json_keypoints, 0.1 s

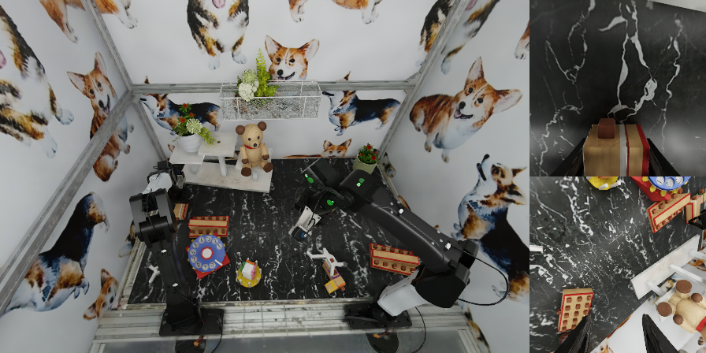R 244 -49 274, 28 38 -88, 44 77 47, 47. L 476 436 25, 25 -1 -97, -1 -100 1, 48. Camera -130 71 884, 65 -2 -76, -3 -100 0
{"right": {"points": [210.5, -94.3, 380.2, 229.2, -74.5, 258.5, 258.6, -22.7, 290.2]}, "left": {"points": [445.7, 436.6, 141.3, 475.7, 402.0, 25.4, 476.1, 469.6, 25.0]}}

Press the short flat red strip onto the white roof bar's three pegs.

{"right": {"points": [225.2, -95.0, 374.5, 236.2, -80.9, 249.0, 280.9, -23.1, 286.2]}, "left": {"points": [446.7, 437.5, 141.4, 476.6, 393.7, 25.8, 477.2, 477.9, 24.7]}}
